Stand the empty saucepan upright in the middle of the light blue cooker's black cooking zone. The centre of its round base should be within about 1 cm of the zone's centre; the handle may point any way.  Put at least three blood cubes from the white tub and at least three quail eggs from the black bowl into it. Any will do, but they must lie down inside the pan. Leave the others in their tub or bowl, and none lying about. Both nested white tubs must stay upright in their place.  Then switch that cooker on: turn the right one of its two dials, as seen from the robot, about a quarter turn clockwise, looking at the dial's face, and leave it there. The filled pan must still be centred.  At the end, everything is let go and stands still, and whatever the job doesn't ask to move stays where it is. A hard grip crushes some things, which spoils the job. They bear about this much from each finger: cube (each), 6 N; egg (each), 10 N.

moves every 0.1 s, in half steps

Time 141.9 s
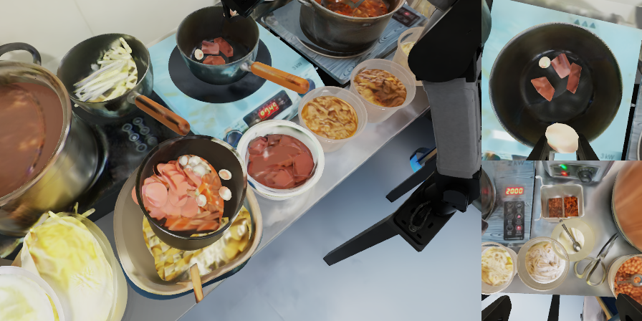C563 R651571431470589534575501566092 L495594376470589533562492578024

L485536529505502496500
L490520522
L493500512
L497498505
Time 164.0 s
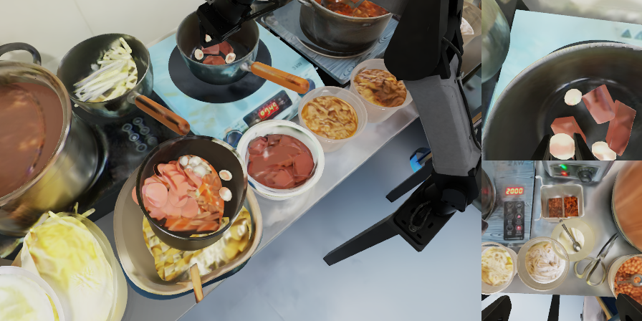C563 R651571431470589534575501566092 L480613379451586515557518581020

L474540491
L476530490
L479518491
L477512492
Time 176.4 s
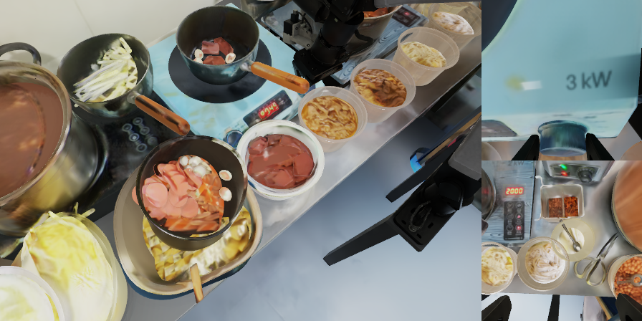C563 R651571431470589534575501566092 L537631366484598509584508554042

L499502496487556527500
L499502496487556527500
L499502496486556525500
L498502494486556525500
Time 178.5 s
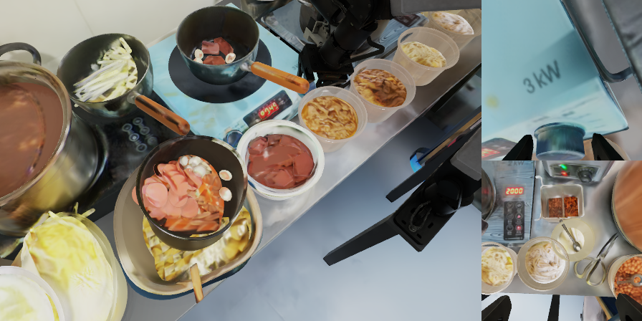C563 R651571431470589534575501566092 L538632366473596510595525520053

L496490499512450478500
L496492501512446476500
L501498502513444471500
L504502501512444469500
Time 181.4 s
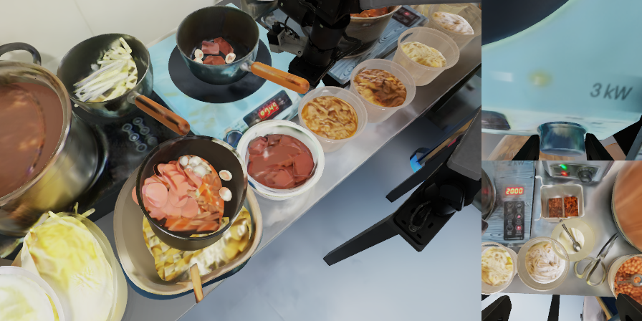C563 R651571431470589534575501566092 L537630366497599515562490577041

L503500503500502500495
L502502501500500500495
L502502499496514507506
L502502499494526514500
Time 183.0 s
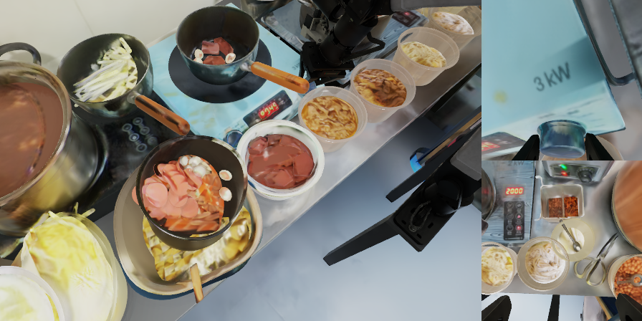C563 R651571431470589534575501566092 L538630366473596510594524524041

L498504494494520508500
L498504494495516505500
L498504494497512505500
L498504494497512505500
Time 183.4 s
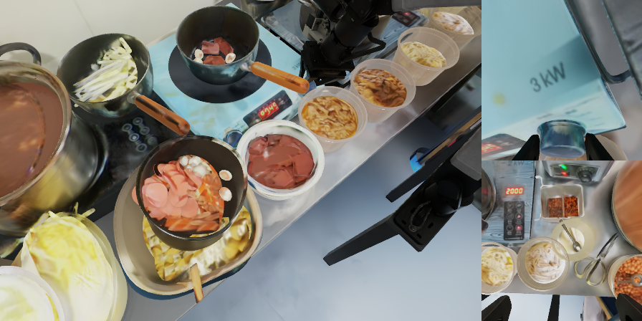C563 R651571431470589534575501566092 L538630366473596510595525520041

L498504494497510505500
L498504494497510505500
L498504494497510505515
L498504494497510505515
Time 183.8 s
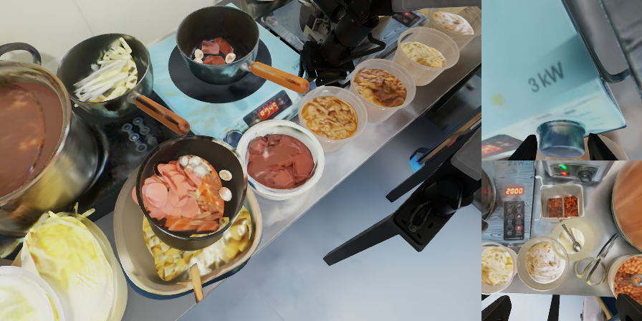C563 R651571431470589534575501566092 L538631366473596510595525518050

L498502494497508505509
L496496499499504504500
L494492500
L496492499
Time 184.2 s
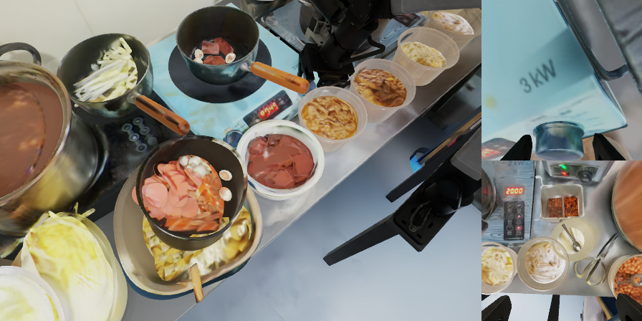C563 R651571431470589534575501566092 L538632366473596510595526515055

L503468497
L512446492
L521422488
L529406483
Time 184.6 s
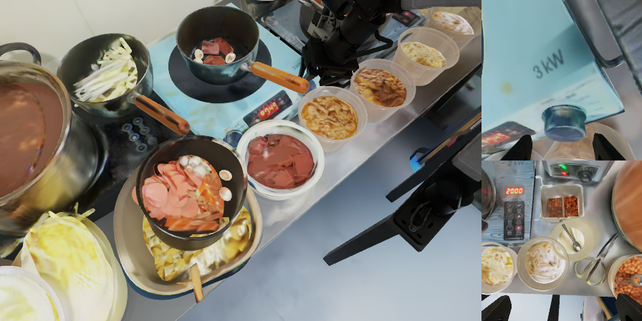C563 R651571431470589534575501566092 L539625364471595510595528515055

L534406482505488495500
L542414480508478485500
L546426472512466478500
L552432471516458470500
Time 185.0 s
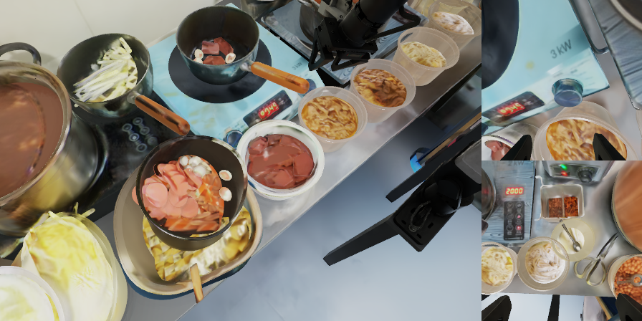C563 R651571431470589534575501566092 L543613362471595513594526523055

L555434468520454467500
L555430468521452465500
L553430466521450465500
L555430466521448465500
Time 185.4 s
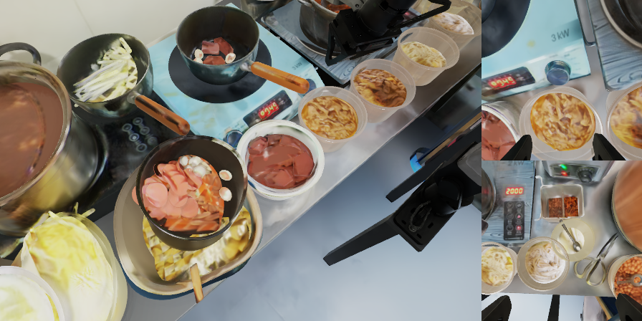C563 R651571431470589534575501566092 L548603358478596517589512544055

L545452477516462470500
L535470484510474476500
L525486493505484482500
L518490497504488486500
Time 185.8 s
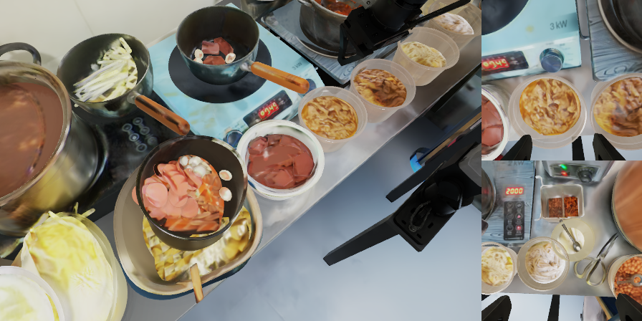C563 R651571431470589534575501566092 L552599355483597519585504553055

L513490501504490491500
L511488501504492491500
L509490502504494493500
L506494500503496495500
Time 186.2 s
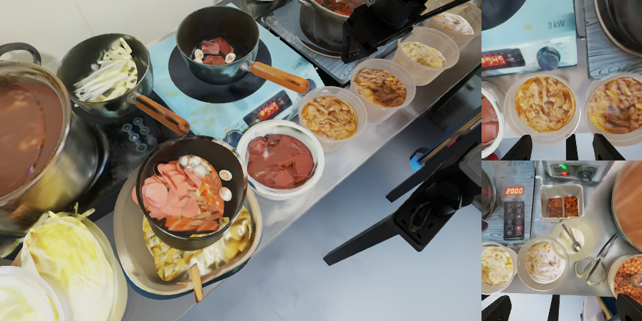C563 R651571431470589534575501566092 L553598356485597520583501556055

hold
hold
hold
hold
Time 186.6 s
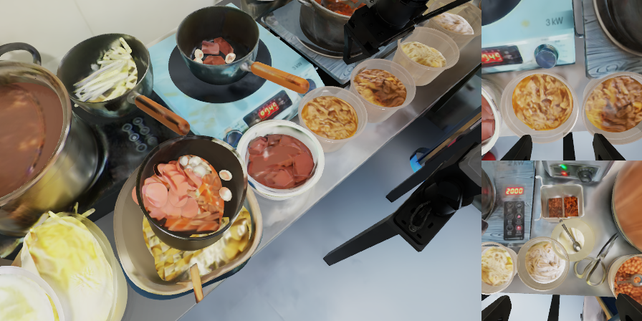C563 R651571431470589534575501566092 L554598355487597520582500557055

hold
hold
hold
hold
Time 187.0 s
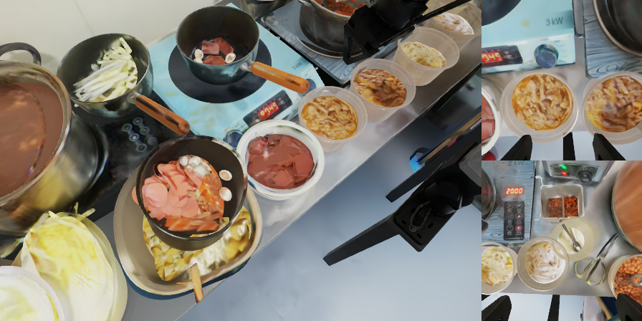C563 R651571431470589534575501566092 L554598355487597520582500557055

hold
hold
hold
hold
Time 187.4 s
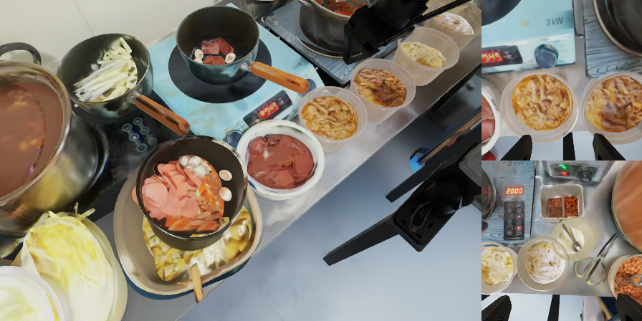C563 R651571431470589534575501566092 L554598355487597520582500557055

hold
hold
hold
hold
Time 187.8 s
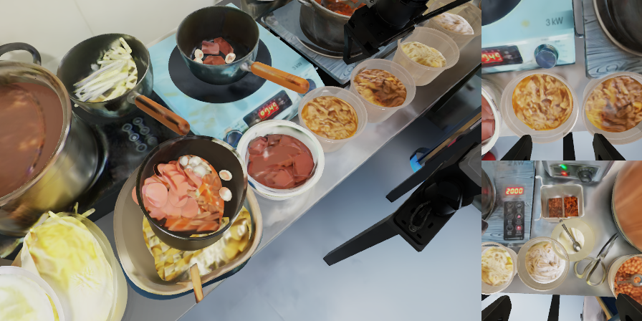C563 R651571431470589534575501566092 L554598355487597520582500557055

done
